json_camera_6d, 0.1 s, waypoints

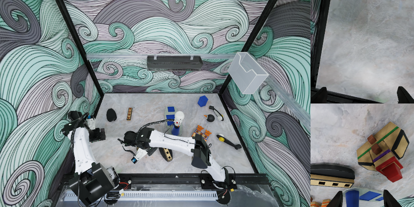R -35 264 770, 10 41 91, -71 -61 35, 52. L -349 207 744, -7 45 89, 96 -20 18, 94. Camera 869, 0 -66 -75
{"right": {"position": [-0.035, 0.264, 0.770], "rotation": [-0.692, 0.684, -0.230, -0.715, -0.606, 0.348], "gripper": 0.052}, "left": {"position": [-0.349, 0.207, 0.744], "rotation": [-0.260, -0.872, 0.416, 0.963, -0.203, 0.177], "gripper": 0.094}}

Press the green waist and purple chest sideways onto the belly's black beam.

{"right": {"position": [-0.046, 0.253, 0.760], "rotation": [-0.544, 0.801, -0.252, -0.837, -0.494, 0.237], "gripper": 0.052}, "left": {"position": [-0.349, 0.206, 0.744], "rotation": [-0.259, -0.872, 0.416, 0.963, -0.202, 0.177], "gripper": 0.094}}
